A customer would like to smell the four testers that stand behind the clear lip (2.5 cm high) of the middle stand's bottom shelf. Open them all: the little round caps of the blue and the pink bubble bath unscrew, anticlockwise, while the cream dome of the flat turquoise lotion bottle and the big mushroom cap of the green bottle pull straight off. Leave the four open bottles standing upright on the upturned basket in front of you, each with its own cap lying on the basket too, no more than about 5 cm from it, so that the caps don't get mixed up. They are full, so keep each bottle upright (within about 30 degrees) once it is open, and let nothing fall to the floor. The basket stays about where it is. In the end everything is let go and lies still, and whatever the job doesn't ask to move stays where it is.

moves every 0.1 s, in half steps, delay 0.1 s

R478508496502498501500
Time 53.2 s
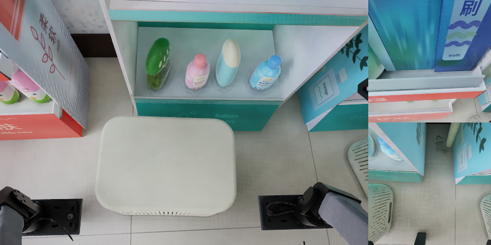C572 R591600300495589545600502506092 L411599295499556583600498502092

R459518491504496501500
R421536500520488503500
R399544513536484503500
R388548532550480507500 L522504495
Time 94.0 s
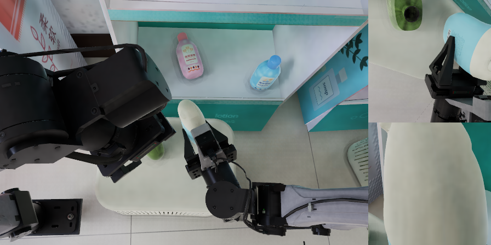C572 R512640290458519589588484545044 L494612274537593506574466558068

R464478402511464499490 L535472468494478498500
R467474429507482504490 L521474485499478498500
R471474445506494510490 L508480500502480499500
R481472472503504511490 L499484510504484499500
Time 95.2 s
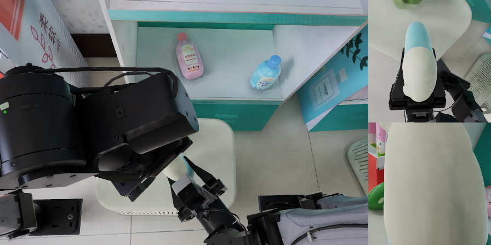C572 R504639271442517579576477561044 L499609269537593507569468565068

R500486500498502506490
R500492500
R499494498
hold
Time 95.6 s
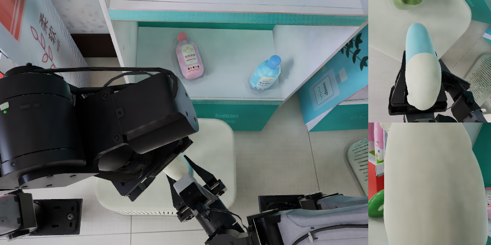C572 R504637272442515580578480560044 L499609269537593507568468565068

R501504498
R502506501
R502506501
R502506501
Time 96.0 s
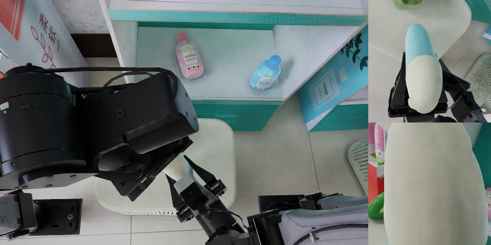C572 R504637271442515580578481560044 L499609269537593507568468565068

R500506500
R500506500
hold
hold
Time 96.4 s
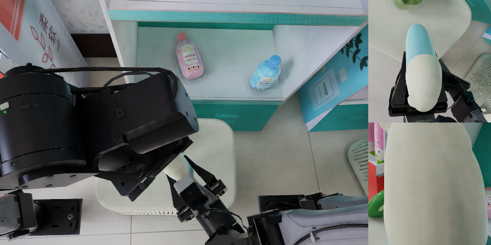C572 R504637271442515580578480560044 L499609269537593507568468565068

hold
L506526500494504509500
L513552499487506517500
L516572500483506525500
L516582496482508528500
L506558491487508519500
L498534491489506511500
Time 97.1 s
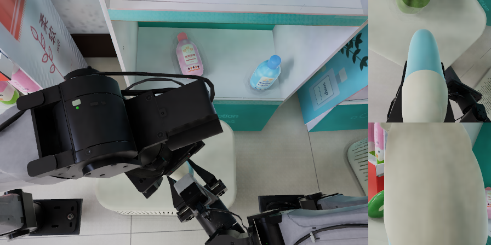C572 R504637271442515580578480560044 L503618270527596503572478566068

L492518492492506506500
L494514492493506504500
L494514492493506504500
L494514492493506504500
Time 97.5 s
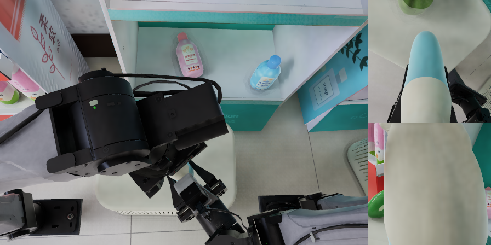C572 R504637271442515580578480560044 L503619270525597502573480566068

L493512494493504504500
L495510497495502505500
L496508499497500503460
L496506499499500504460
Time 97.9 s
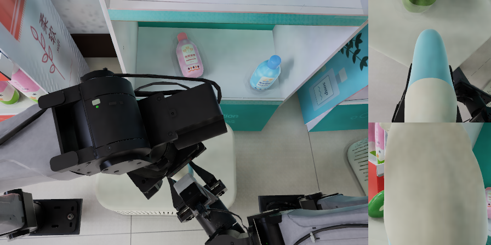C572 R504637271442515580577480560044 L503620269524597499574482564068

L498504501499500502460
L499502502500498500462
L499502502500500500462
L499502502502500501462
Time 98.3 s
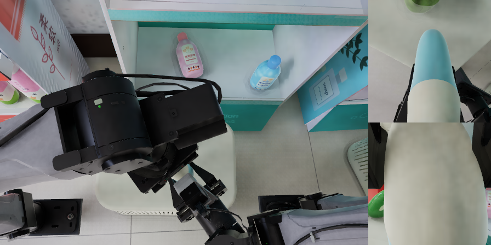C572 R504637271442515580577480560044 L502621268524597498575483564039

R500504500 L499494502
R502506501 L498488501
R502510501 L496480499
R504512501 L497470497
R504514501 L496464499
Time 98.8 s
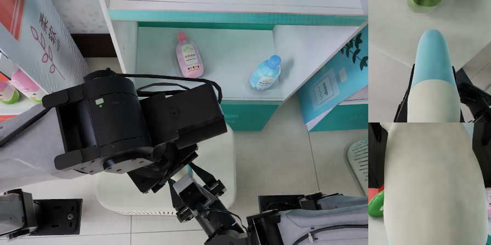C572 R504637271442515580578481560044 L502621268523597497575484565039

R507518504 L494458498
R509520504 L496460499
R510522503504500493490 L496462499
R512524501504498491490 L496466499502500494490
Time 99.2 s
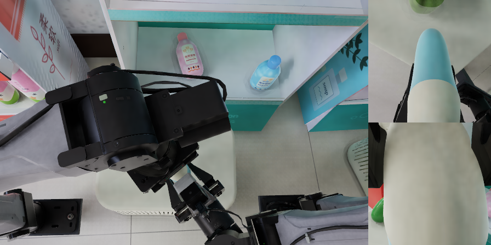C572 R503637271441514580578485560044 L502620268520598497575486565039

R514526504503498488490 L498466499502500492490
R515524504503500488490 L498466499504500493490
R514524502504500486490 L498466501504500493490
R514526502504498486490 L498468501504500493490
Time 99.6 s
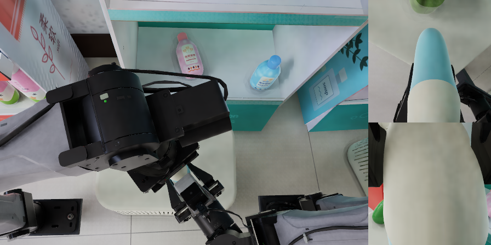C572 R502636271441513580578486561044 L502620268520598497575487565039

R514528504504500485490 L498472499504500493490
R515530504505500483490 L496476499503500495490
R514532504505500483490 L496480501
R515534504505500481490 L496484501
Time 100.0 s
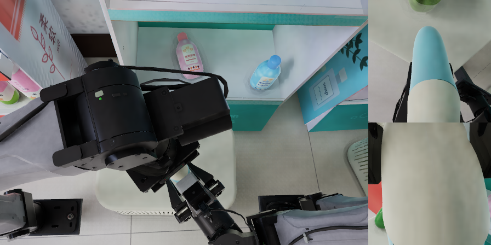C572 R502635271440511579579489561044 L502618268521598497575486565039

R515536504504500478490 L496488501
R500510500503500490490 L498506501
R486478496497500510490 L503522503
R483470495496500515490 L509526504
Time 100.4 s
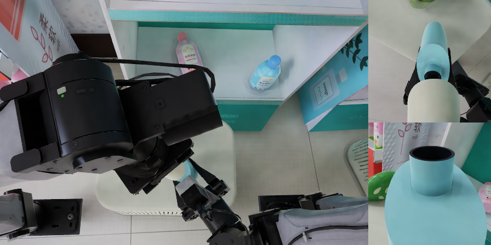C572 R506644272442518580575473561044 L500612268525597498574482564039

R482468497495502517490 L509526504
R484470498496502515490 L509526504
R490476499496502514490 L509522504
R496484499497500510490 L511514505
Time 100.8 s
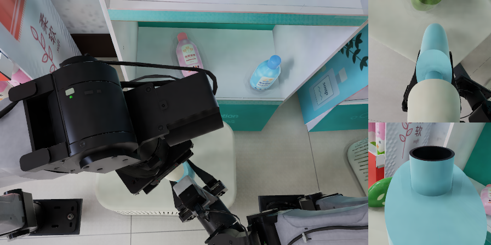C572 R505642271442517579576476561044 L500614268523597498575484564039

R500490500498500508490 L509504504
R500492500498500506490 L508500502
R500494500 L506498502
R502496501
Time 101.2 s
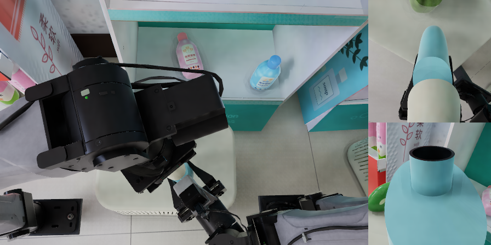C572 R504640271441516579576479561044 L501616268522598498575485564039

R502496501
hold
hold
hold
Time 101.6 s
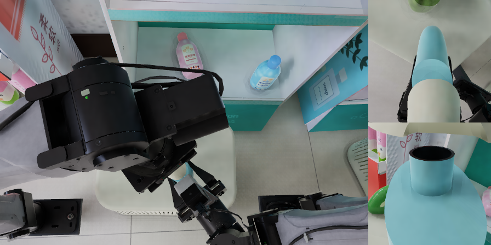C572 R504639271441515579577480561044 L501616268522597498575484564039

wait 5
R506496500494500509490 L480490499
R512490501486500515490 L461480500
R516488500482498520490 L435482489
R518494501483498518490 L413482477498500499490
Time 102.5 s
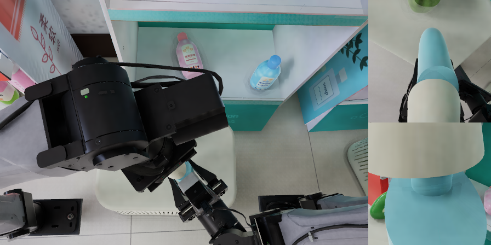C572 R505637271440514579578488561044 L500616269522597498574484565039

R513508499487498509490 L393518467495504505490
R509520498494496498490 L388550468492506508490
R507528498498496491490 L396594472489506511490
R506526500501496490490 L415616476487504509490
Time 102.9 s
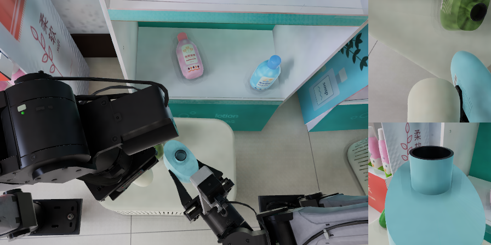C572 R506634271439513578579500562044 L484621265518598497574489566039

R504520499500498492490 L439630480486498505490
R504520499500498492490 L464630486488492499490
R504518499502498492490 L486618490489490493490
R504514501502498492490 L500608494490488489490
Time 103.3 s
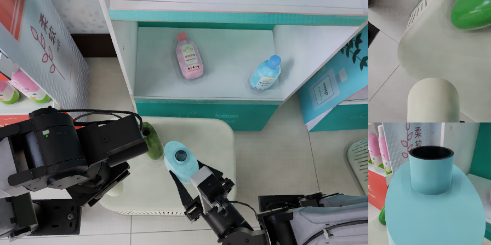C572 R506635271438514578578500562044 L471642263506599492573501568039

R502510501 L513590497494492484490
R500504500 L519578499496494482490
L525558500496496482490
L523546498495496486490
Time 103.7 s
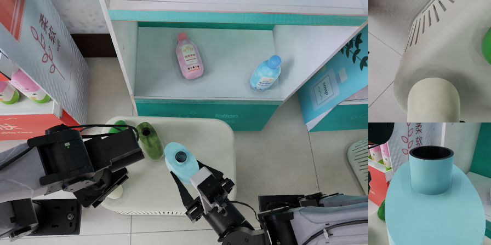C572 R506637271438515577578498563044 L468661262506599490571503570039

L521526497495496488490
L514510493494496492490
L510500492493496494490
L506500491493498494490
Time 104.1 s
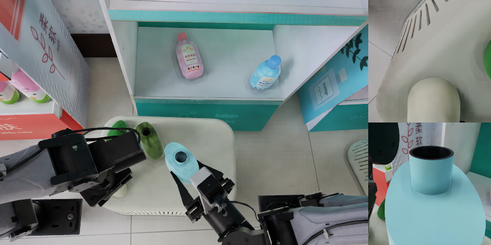C572 R506637271438515577578498563044 L469666263508599491571500570039

L506500491493498494490
L506500491493498494490
L504500491493498496528
L504500491493498496528
L503500490495500497525
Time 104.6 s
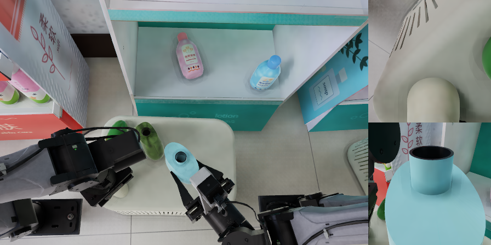C572 R506637271438515577578497563044 L470665263511599490571500571053

L495500495
L494500498
L496498501
L496474501
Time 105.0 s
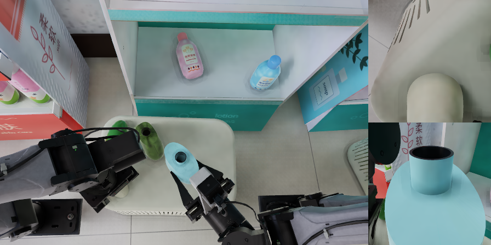C572 R506637271438515577577497563044 L471666262512598488571500571065

L496450501
L495410503
L497380503
R490498485 L489382503
R477496469 L472400497497498510500
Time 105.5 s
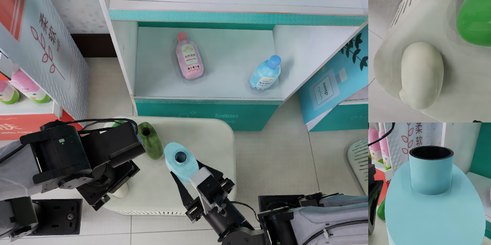C572 R506637271438515577577497563044 L474654263516598490570496571065

R456498455499488502490 L441422487496494515500
R437492448496478507490 L421432479496490515500
R425494462495478511490 L415434471496496514500
R409494470494480515490 L415434469499504512500
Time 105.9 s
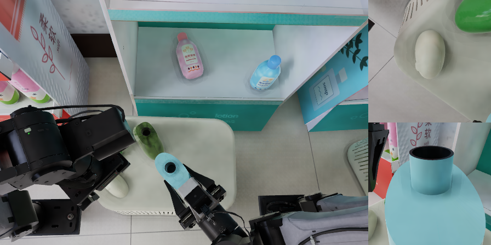C572 R502641267436519574574490567044 L468642263515598489567498574065

R405496485495494517490 L440452476499506512500
R407496500494508521490 L458470485499506510500
R431500509494512523490 L473484493499506510500
R456506509494510523490 L482486497500506506500
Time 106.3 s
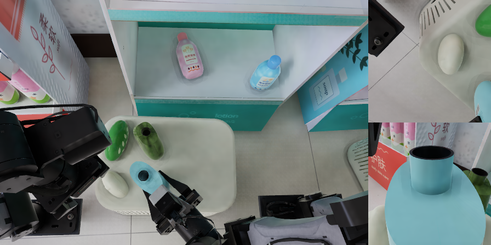C572 R490647265434520572572488569044 L461637259512599488566501575065

R480508507494508521490 L486486498503506505500
R486506505494506521490 L487486501503506505500
R487500503494506521490 L490488499503506503500
R489506503496504515490 L492494500501506502500
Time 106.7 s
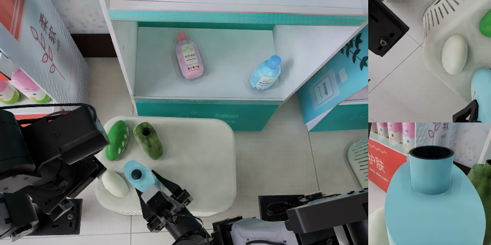C572 R487651266435518574574492567044 L460636259511599487567502574065

R491506502497502512490 L493498502
R494504500496500507490 L497500503
R494504500 L499500504
R494504498 L501500504
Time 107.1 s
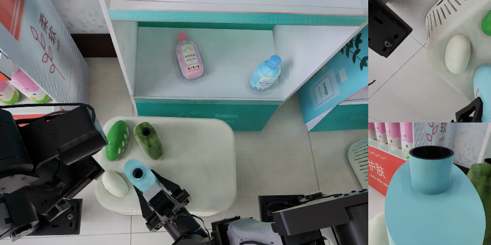C572 R487651266435515575575496566044 L459635259510599487569503572066

R494504498 L501500504
R494504498
R494504498
R494504498
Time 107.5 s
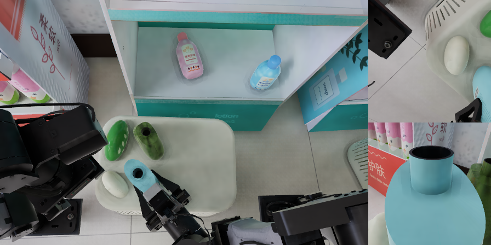C572 R487651266435515575575496566044 L459635259509599487569503573066

R494504498
R496504499
R497504497
hold
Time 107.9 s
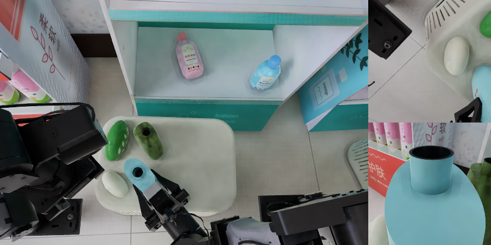C572 R487651266435515575575498566044 L459635259509599487569503573066

hold
hold
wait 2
R500502500501500498529
R501502498501500498529
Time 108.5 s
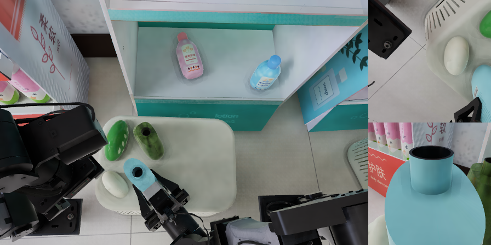C572 R486651266435515575575498566044 L459635259509599487569503573066

R501502498501500498526
hold
hold
hold
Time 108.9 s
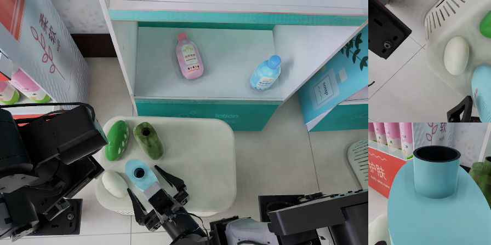C572 R486652266435515575575498566071 L459635259509599487569503573066

hold
R514494485502496499500
R527486470502492501500
R558472447500488500500
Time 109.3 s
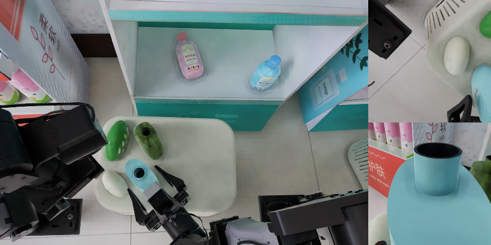C572 R486652266435516575575497566071 L459635259509599487569503573066

R585456429500484500500
R593446440499490502500
R591454462
R587480500502508492500
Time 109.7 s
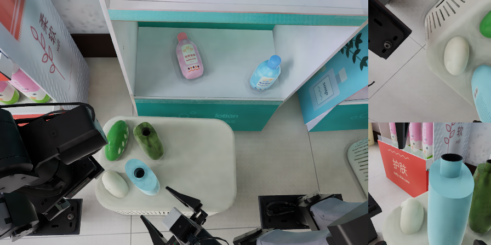C572 R495644252425515565566501575071 L459635259509599487569503573066

R586498527502512486500
R583510563499518481500
R577518583497520479500
R574534619492524475505
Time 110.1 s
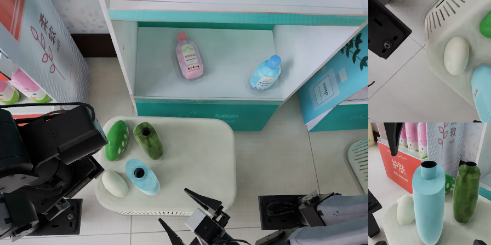C572 R504639254427519566567503574071 L459635259509599487569503573066

R569548645487526470505
R560554655482526468505
R548554647477520469500
R535554642473516468500
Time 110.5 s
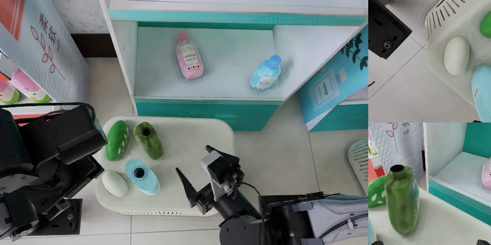C572 R514642279445530578582503557077 L459635259509599487569503573066

R521548638470512471500
R500534634471510478505
R484524637471510484505
R480524637473510487505
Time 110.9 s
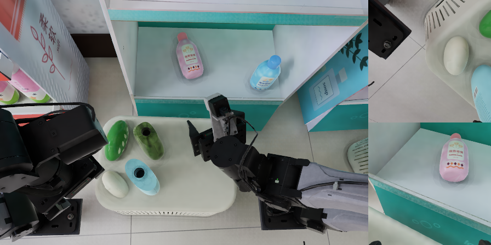C572 R520649302463548580591499542080 L459635259509599487569503573066

R481524642474510489500
R482530630481504493500
R483534618489500495500
R483532589495494497500
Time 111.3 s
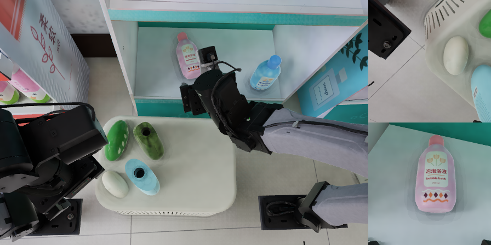C572 R518654327476561575595500530084 L459635259509599488569503573066

R478522575501492498500
R478498550506492502500
R481482532511492505500
R487476519511494505500
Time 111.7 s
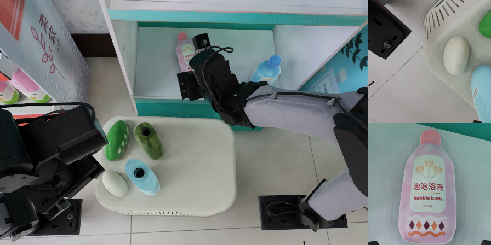C572 R517662338479568570595499530084 L459635259509599488569503573066

R489476518511496505500
R492478516511496505500
R492478516511496505500
R494480515509498504500
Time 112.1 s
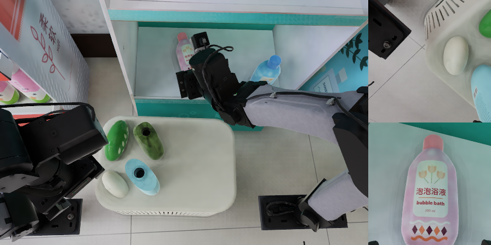C572 R516661339477566571595499532084 L459635259509599488569503573066

R497486510506498502500
R498492506
R499496502
R499496502
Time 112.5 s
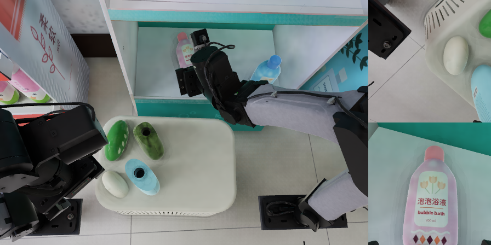C572 R516660341476564573594499533084 L459635259509599488569503573066

hold
hold
R492516521500504500500
R484536543500506500500
R482554559500508500500
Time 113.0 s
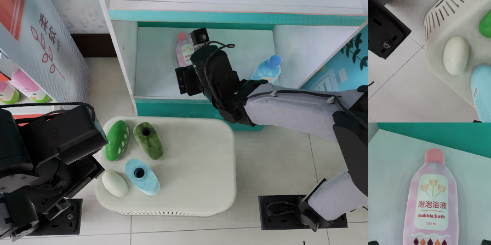C572 R515660342475563573595499533084 L459635259509599488569503573066

R486566560498508499500
R492554547498506499500
R492536539
R492518523
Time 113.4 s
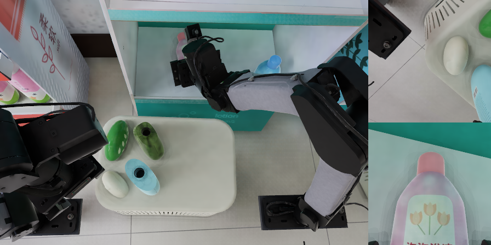C572 R513669351479564574596498529084 L459635259509599488569503573066

R496512509
R498512501
R498514499
R499516498
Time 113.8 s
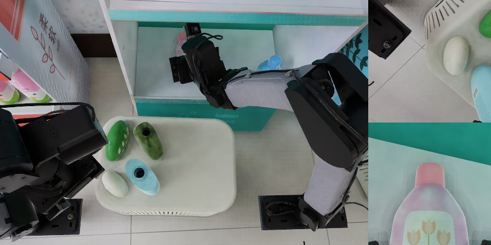C572 R512669353478563575596499528084 L459635259509599488569503573066

R501516498
R501514498498502499460
R501510498498502499460
R498502499500502500460
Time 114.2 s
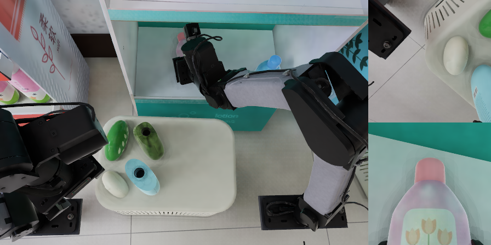C572 R512670353479564574596499528064 L459635259509599488569503573066

R498502499500500500460
R499504498500500500460
R499502498500500500460
R499492496
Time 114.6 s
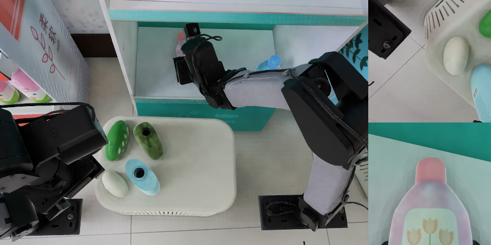C572 R512670354478563574596499529061 L459635259509599488569503573066

R500482492
R502464484
R504446476
R509424457
R508402440
R508390415505504503490
R515392398507506506490
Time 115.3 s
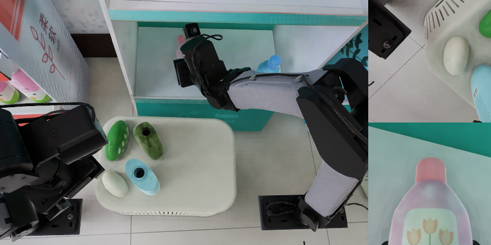C572 R512665348478566572595498531061 L459635259509599488569503573066

R530416380505508503490
R539438370504510501490
R544456365502500499490
R544466367504492499490
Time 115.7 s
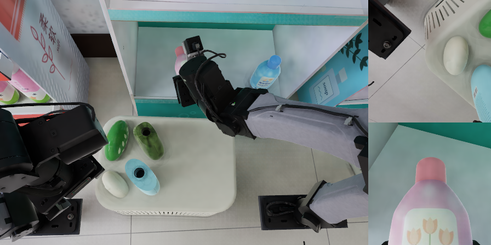C572 R512654329474565571594500534061 L459635259509599488569503573066

R545472369506470502490
R541474370505450503490
R532482372505438503490
R514488369506428502490
